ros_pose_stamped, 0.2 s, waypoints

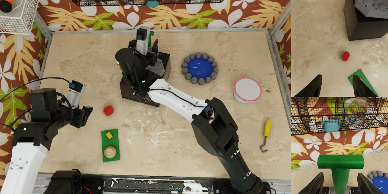R 510 35 236, 95 -28 -12, -28 -96 1, 58. L 267 268 173, 59 -25 -77, -39 -92 0, 56. Camera 3 0 866, 40 6 -91, 3 -100 -5
right_pose: {position: {x: 0.5099, y: 0.0348, z: 0.2363}, orientation: {x: 0.741, y: -0.104, z: 0.656, w: 0.097}}
right_gripper: {position: 0.0577}
left_pose: {position: {x: 0.2668, y: 0.2680, z: 0.1726}, orientation: {x: 0.921, y: -0.187, z: 0.335, w: 0.069}}
left_gripper: {position: 0.0559}

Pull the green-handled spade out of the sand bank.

right_pose: {position: {x: 0.5099, y: 0.0348, z: 0.2363}, orientation: {x: 0.741, y: -0.105, z: 0.656, w: 0.095}}
right_gripper: {position: 0.0564}
left_pose: {position: {x: 0.2681, y: 0.2678, z: 0.1738}, orientation: {x: 0.919, y: -0.188, z: 0.339, w: 0.069}}
left_gripper: {position: 0.0562}
